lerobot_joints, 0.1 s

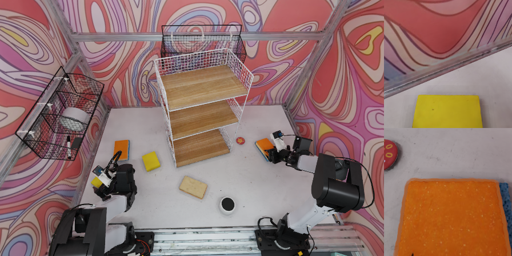R joints -20 98 41 7 -32 -28, 390 -349 35, 70 31 -65, 36 -93 -6, 57. L joints 0 71 10 21 -55 -34, 236 442 69, 44 82 -36, 88 -47 0, 91. Camera -107 51 857, 62 -1 -78, -2 -100 0
{"right_j1.pos": -19.7, "right_j2.pos": 98.2, "right_j3.pos": 41.4, "right_j4.pos": 7.2, "right_j5.pos": -31.8, "right_j6.pos": -27.5, "right_grip.pos": 62, "left_j1.pos": -0.1, "left_j2.pos": 70.7, "left_j3.pos": 10.0, "left_j4.pos": 21.4, "left_j5.pos": -55.4, "left_j6.pos": -34.1, "left_grip.pos": 99}

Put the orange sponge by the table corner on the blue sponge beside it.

{"right_j1.pos": -19.7, "right_j2.pos": 99.0, "right_j3.pos": 41.5, "right_j4.pos": 11.4, "right_j5.pos": -29.5, "right_j6.pos": -26.8, "right_grip.pos": 50, "left_j1.pos": 0.0, "left_j2.pos": 71.0, "left_j3.pos": 9.9, "left_j4.pos": 21.3, "left_j5.pos": -55.4, "left_j6.pos": -34.1, "left_grip.pos": 100}
